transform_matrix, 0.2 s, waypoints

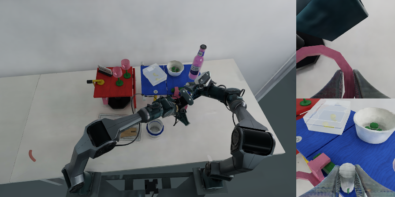R 393 -219 224, 63 62 -47, 71 -71 1, 19. L 284 -188 164, 34 -54 -77, -89 -45 -7, 15. Camera -123 11 916, 54 -3 -84, -4 -100 1
right matrix: 0.329 0.706 0.627 0.393 0.336 -0.708 0.621 -0.219 0.883 0.007 -0.470 0.224; gripper: 0.019
left matrix: 0.311 -0.889 0.336 0.284 -0.710 -0.452 -0.540 -0.188 0.632 -0.071 -0.772 0.164; gripper: 0.015

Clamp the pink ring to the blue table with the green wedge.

right matrix: 0.338 0.704 0.624 0.391 0.325 -0.710 0.625 -0.213 0.883 -0.009 -0.469 0.225; gripper: 0.000
left matrix: 0.311 -0.889 0.336 0.284 -0.710 -0.452 -0.540 -0.188 0.632 -0.071 -0.772 0.165; gripper: 0.000
